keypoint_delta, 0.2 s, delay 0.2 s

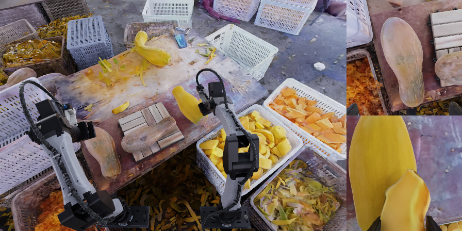R 144 778 582, -16 81 56, 88 -14 45, 45. L -385 633 341, -14 91 40, 94 0 34, 93. Camera 927, -2 83 56, 100 3 0

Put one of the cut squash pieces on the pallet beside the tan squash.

R480500457464486482434487506 L500500500505500501496500499
